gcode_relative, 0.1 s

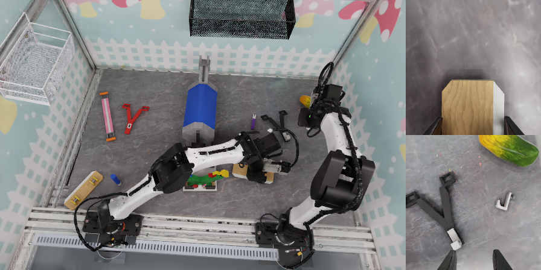R 403 -393 138, 49 -8 -87, -15 -99 0, 35. L 212 -236 29, -6 -43 -90, -98 17 -2, 55. Camera -145 -12 944, 49 2 -87, 6 -100 1

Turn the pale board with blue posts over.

T1 G91 G1 X0.0 Y0.0 Z0.0 A0.0 B0.0 C0.0 S34.9
T2 G91 G1 X0.6 Y-1.2 Z0.5 A-0.4 B-0.3 C-0.1 S19.8
